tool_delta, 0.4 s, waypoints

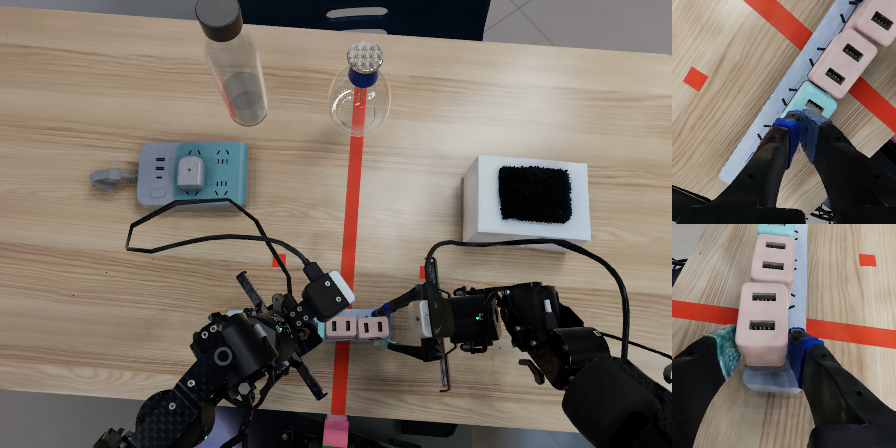R 67 715 40, -89 45 -7, -7 2 100, 26. L -26 682 44, 31 93 21, 58 -1 -82, 0. Camera 769, 2 97 25, 100 -2 0

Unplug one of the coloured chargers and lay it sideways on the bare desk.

R515507497498505499488 L488501504500495499500
